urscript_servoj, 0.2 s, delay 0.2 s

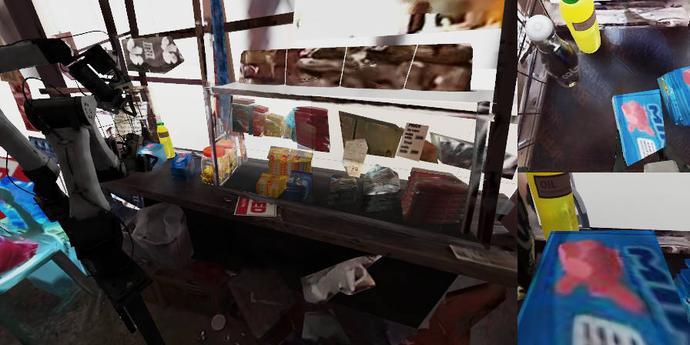R joints 60 114 42 55 38 10, 317 119 89, 90 36 -23, 37 -93 1, 60. L joints -22 77 88 -72 -19 -32, 299 169 279, 54 14 -83, 25 -97 0, 91. Camera -56 -716 469, 71 50 -50, 58 -82 -1
servoj([1.0523, 1.9855, 0.7402, 0.9518, 0.6549, 0.1717]) # right
rq_move(88) # right
servoj([-0.3823, 1.3422, 1.5282, -1.2599, -0.3380, -0.5501]) # left
rq_move(4) # left

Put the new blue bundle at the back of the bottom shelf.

servoj([1.0216, 1.6042, 0.4636, 0.8626, 0.5603, 0.1480]) # right
rq_move(202) # right
rq_move(3) # left
